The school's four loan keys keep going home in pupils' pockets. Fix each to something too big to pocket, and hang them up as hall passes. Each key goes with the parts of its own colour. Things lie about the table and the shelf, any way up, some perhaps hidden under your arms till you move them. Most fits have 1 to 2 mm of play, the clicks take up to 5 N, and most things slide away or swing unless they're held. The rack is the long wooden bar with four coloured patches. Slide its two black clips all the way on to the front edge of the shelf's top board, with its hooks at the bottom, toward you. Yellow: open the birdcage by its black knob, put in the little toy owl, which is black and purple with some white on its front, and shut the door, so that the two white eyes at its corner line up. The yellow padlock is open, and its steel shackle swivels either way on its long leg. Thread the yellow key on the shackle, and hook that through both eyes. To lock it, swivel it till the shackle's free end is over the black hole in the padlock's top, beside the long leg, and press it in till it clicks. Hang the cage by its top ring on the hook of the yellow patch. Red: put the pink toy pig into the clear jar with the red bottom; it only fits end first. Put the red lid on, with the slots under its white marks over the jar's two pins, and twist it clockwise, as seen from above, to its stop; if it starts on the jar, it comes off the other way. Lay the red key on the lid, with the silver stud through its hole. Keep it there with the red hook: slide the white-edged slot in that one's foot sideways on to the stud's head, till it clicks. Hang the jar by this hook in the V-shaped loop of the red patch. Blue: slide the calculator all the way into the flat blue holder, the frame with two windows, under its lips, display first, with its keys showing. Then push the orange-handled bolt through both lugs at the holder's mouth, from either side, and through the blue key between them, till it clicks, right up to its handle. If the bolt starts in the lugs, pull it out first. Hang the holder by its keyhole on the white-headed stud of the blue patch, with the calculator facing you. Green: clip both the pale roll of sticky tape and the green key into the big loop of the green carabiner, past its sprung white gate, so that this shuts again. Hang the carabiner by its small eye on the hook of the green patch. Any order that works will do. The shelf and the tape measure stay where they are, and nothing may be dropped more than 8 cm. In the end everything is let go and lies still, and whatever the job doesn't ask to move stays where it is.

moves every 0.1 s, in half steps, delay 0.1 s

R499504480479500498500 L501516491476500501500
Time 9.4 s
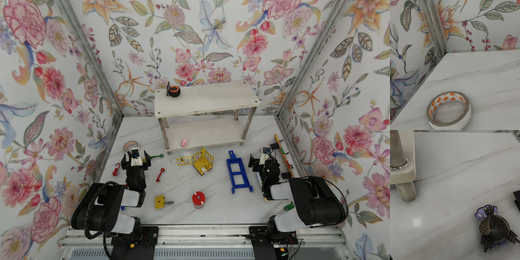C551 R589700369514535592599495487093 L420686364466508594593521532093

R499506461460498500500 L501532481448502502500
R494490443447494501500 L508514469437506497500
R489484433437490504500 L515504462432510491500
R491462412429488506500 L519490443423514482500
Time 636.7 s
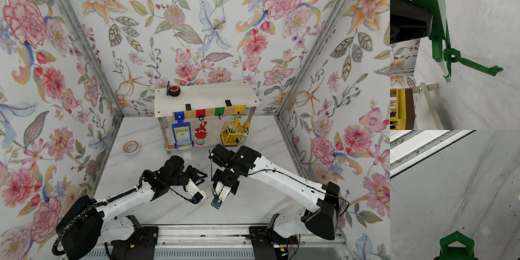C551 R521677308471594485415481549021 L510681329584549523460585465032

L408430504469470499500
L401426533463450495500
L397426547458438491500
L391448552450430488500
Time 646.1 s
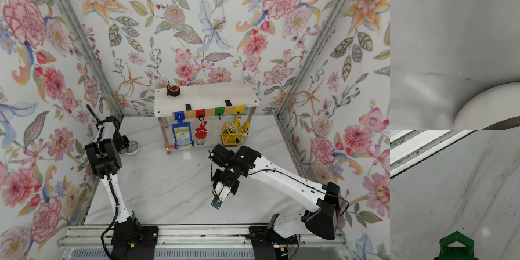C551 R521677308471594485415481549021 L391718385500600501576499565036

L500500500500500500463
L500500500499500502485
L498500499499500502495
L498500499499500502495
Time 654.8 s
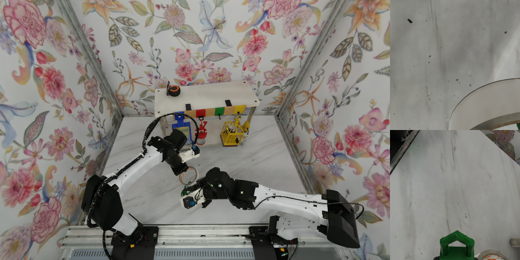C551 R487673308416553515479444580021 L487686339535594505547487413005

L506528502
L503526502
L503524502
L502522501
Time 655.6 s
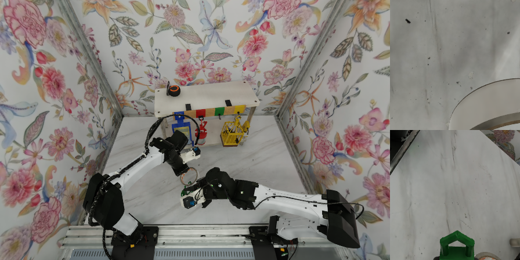C551 R487673308416553515479444580021 L487689339534594504547487413005

hold
hold
hold
hold
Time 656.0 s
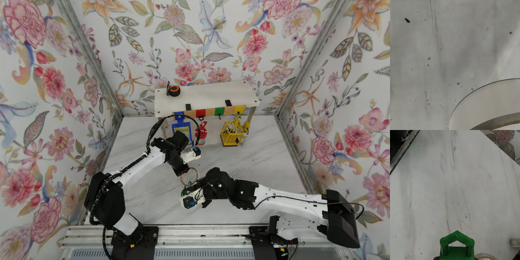C551 R487673308416553515479444580021 L488690340533594504547487413005

L495502489496502502525
L489504481492502504525
L485486483493502503519
L480468487
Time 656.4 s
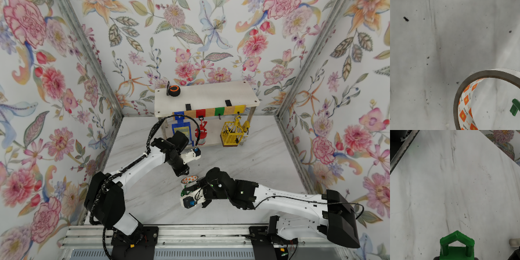C551 R487673308416552515479444580021 L487690339533594503547487413029

L480448494498502499500
L484430502
L484418509507500493500
L482418505507502493500
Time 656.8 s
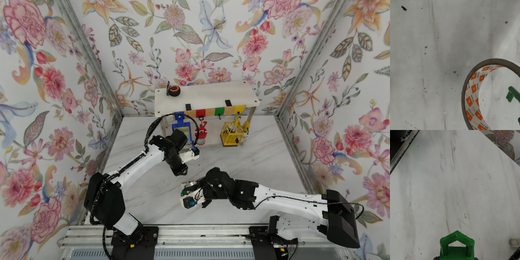C551 R487673308416552515479444580021 L485686338531595501548485414029

L487436498506502494500
L492454494503504495500
L496468492502504497500
L496472495503504495500
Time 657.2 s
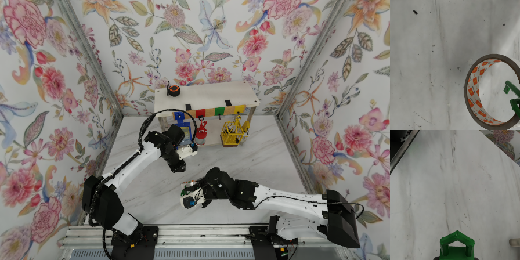C551 R487673308416552515479444580021 L484681339531595503548486414029

L498472499504502493500
L500472500504502493500
L502474501504502493500
L502480501503502495500
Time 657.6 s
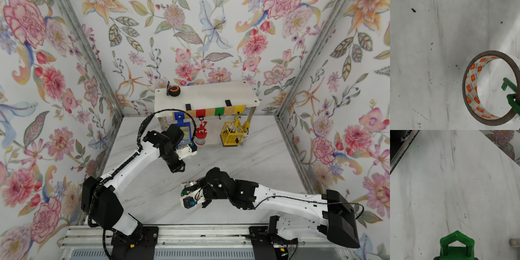C551 R487673308416552515479444580021 L483679338532595503548486413029

L500492500
hold
hold
hold
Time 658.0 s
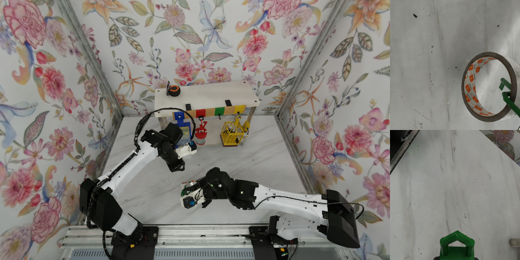C551 R487673308416552515479444580021 L483677338534594503547486413029

hold
R523478513497514505490 L455498499502478504500
R543458526492528512490 L410492498503456507500
R565440536489542517490 L376490492506442509500
R575428543487548520490 L365490490505438511500
R578434545483552518490 L369498488502440511500
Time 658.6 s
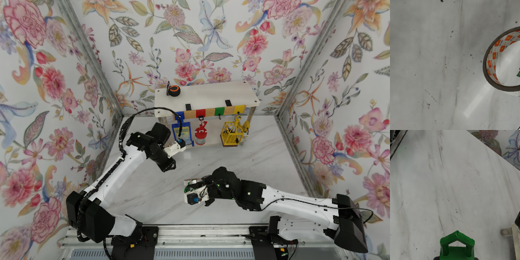C551 R492666311415547524492444582021 L471673339533593514563489423029

R580448546480554516490 L371504491501440510500
R580454546480554513490 L371508491501442510500
R582450547478554514490 L372504490501442510500
R579446550480554516490 L376502492502442508500
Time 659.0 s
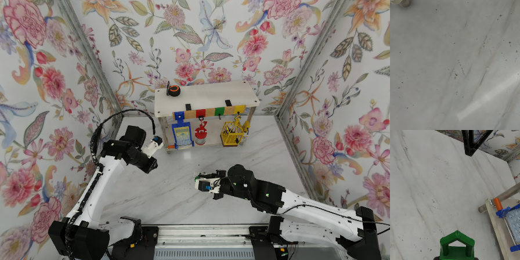C551 R503656317418541541517449585021 L450670338525593528584494446029

R576436553482554519490 L379502491500444507500
R569436558483554522490 L385506493500446507500
R566442560483554522490 L390506492498448506500
R561452567483554522490 L393504491498450506500
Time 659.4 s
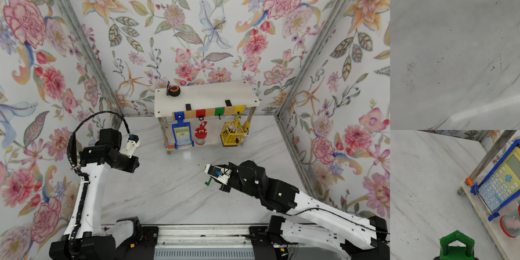C551 R512649325427538557542458581021 L430667337513592538597497474029

R556456571485554523490 L392502493501450506500
R549466578486554522490 L426502496499466504500
R542472581486554522490 L460502502499482504500
R538478588486552524490 L486502507499494504500
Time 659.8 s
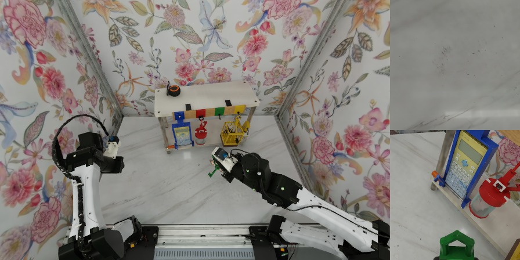C551 R519645336441537571564469570021 L416667335503592540600498497029

R534478590490552527490 L492502509
R533474591492554531490 L492502509
R528468591494556534490 L492502509
R528462588497554534490 L492502509
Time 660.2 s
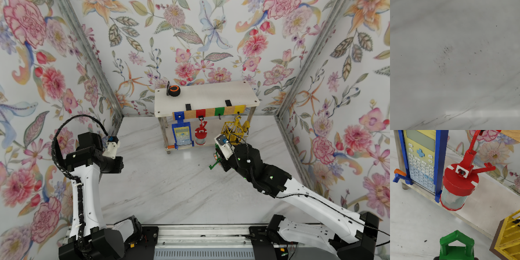C551 R524648350458541581582479554021 L415667334502592539600498498029

R529460586498552532490 L493500510
R528464581497548529490 L496498507
R525468579499544526490 L497498505
R523470578499542523490
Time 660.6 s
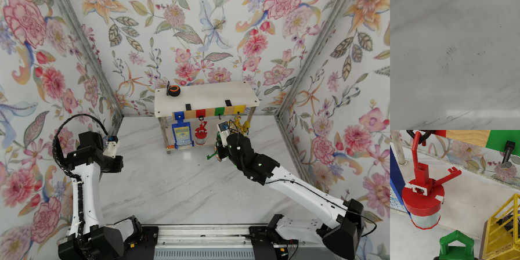C551 R526647363473542587593490534021 L414667335501592539600500499030

R521472577500542522490
R520472554501532517490
R519476529501522513490
R518478509502512508490
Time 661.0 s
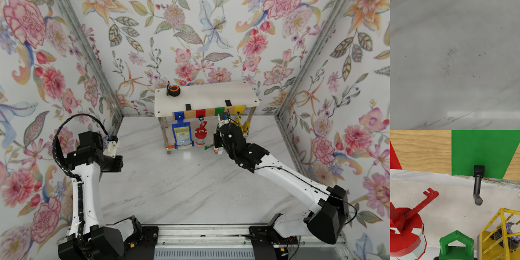C551 R527647373484542589598498519021 L414667336500592539600500500030

R516478506504510505490
R514478504502508504490
R514480504503508502490
R512482503503506502490
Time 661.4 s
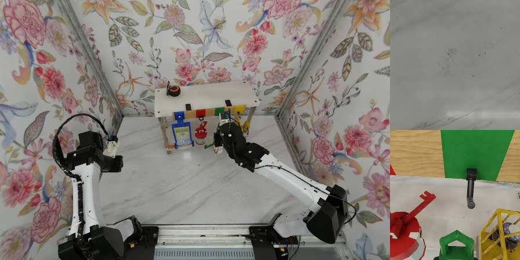C551 R528646374485541590599500516021 L414667336500592539600500500030

R511490502
R506496499
R503496499
R501496498
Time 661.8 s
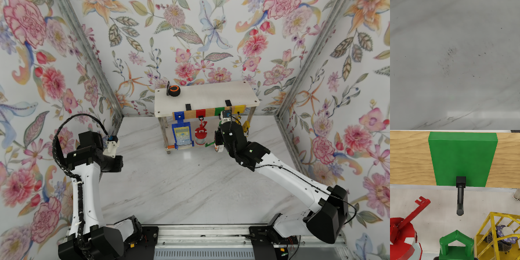C551 R529645374487540591599500514021 L414667336500592540600500500030

R499496497
R499496497
R501496498
R499496497
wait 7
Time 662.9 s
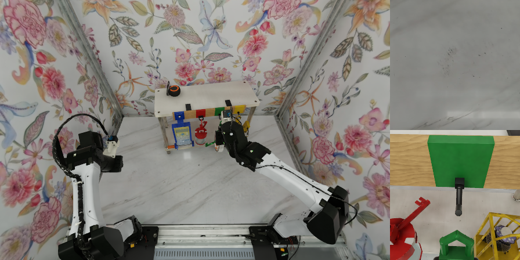C551 R530644374487540591599500514021 L414667336500592540600500500030

hold
R499500509
R497500515
R495500518
R494502523
R491510525
R488518528
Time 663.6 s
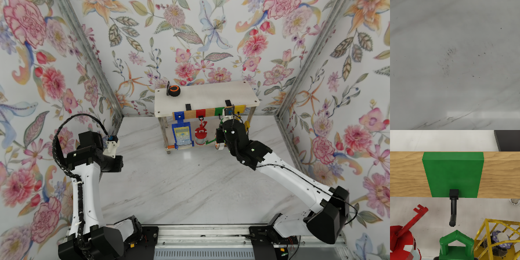C551 R531641376488538592599501512021 L414667336500592540600500500030

R486520522497496498490
R485518516497494498490
R485514512497494501490
R485512512
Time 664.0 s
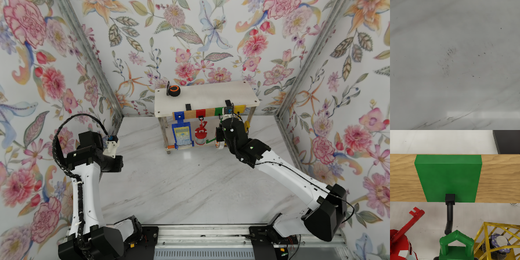C551 R531642377489539591599501512021 L414667336500592540600500500030

R486512510
R486512510
R489510509
R493506507
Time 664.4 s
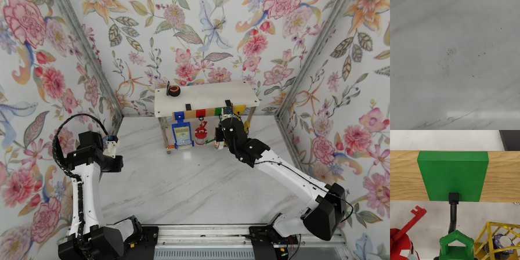C551 R530644378488540591599501513021 L414667336500592540600500500030

R495498504
R496494502
R499494502
hold
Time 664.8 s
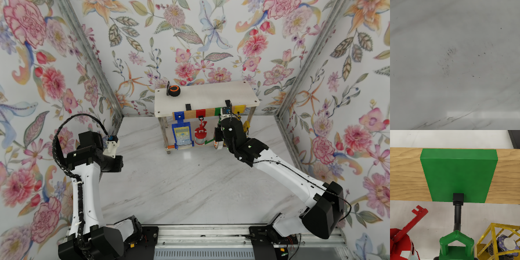C551 R529644378487540590599501514021 L414667336500592540600500500030

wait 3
R499504504
R496504509
R497508512
R497508515
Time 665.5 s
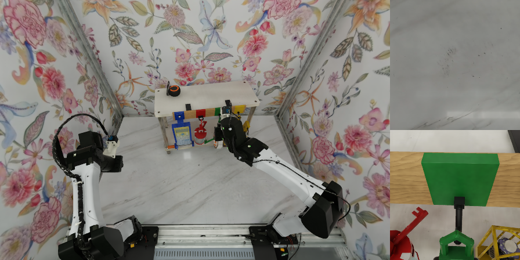C551 R529644379487540591599501514021 L414667336500592540600500500030

R498508513
R498508513
R498508513
R498508513
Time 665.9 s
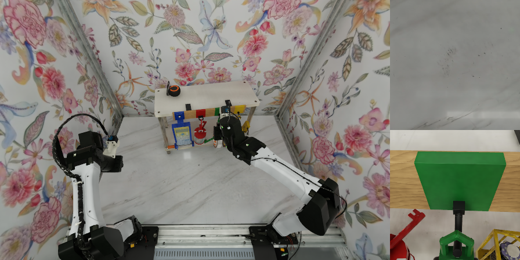C551 R528646381487540591599501514021 L414667336500592540600500500030

R499512512
R499516509
R498520506
R499526502
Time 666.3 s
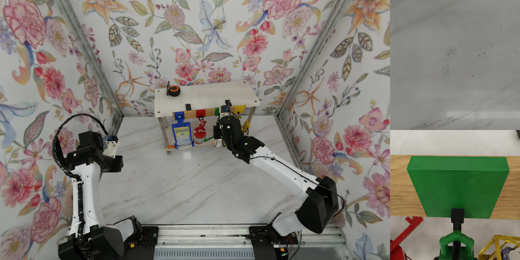C551 R528646383487539591599502514021 L414667336500592540600500500030

R500528500
R501528498
R504526498
R504526498
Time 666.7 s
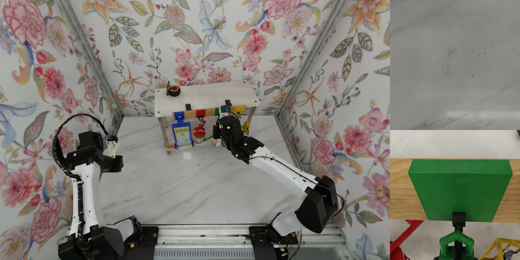C551 R528646384486538591599502514021 L414667336500592540600500500030

R502526497496500495490
R502522497
R501514498
R501508498
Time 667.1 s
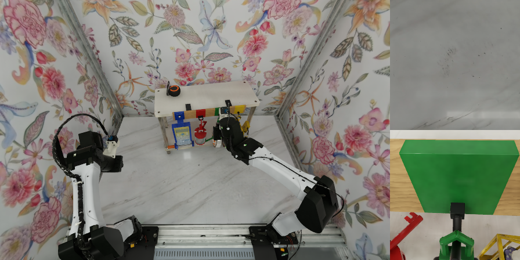C551 R528648384486539591599501514021 L414667336501592540600500499030

R501506498
R501506498
R501506498
R501506498
R503506499
R503506499
R503506499
R501506498
R501506498
R503506499
R503506499
R503506499
R501506498
R501506498
R501506498
R501506498
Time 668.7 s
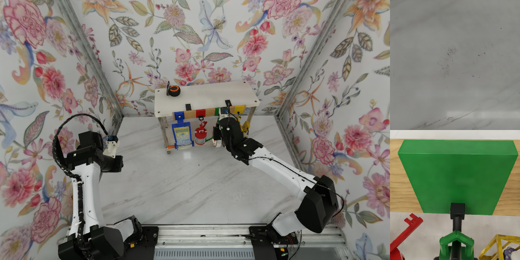C551 R528648384487539591599501514021 L414667336501592540600500499030

R501506498
R499506497
R505512496495502497514
R511518495493506496514
R514508471493506496513
R516486451
R518462433501506503500
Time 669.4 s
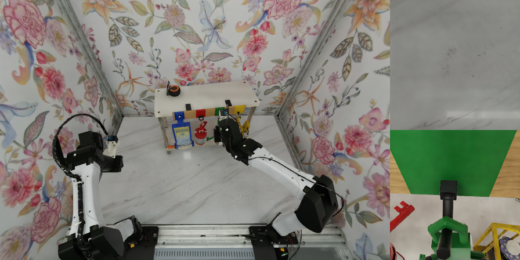C551 R530653382490544589599497512034 L414667336501592540600500499030

R520436422506506509500
R525426416509508511500
R525438411509508511500
R521458428507506507500
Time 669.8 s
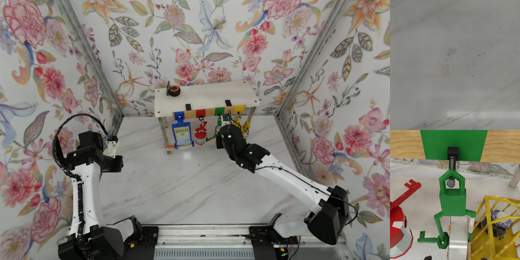C551 R532648370491545589599496512034 L414667336501592540600500499030

R519466428507506507500
R518468430506506509500
R514466428506504509500
R514464449508504510500
